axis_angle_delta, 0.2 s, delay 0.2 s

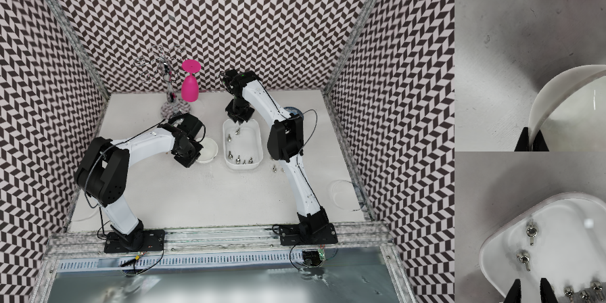R 453 -83 106, 12 2 -99, -53 -85 -8, 20. L 298 102 68, 20 -19 -96, 73 -63 27, 6. Camera -184 -2 891, 53 -3 -85, -4 -100 1

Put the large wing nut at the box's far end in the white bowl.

right position: 0.0 0.0 -0.4; rotation: -0.85 0.45 -0.28 0.6; gripper: 2.0
left position: 0.0 0.0 0.0; gripper: 0.0
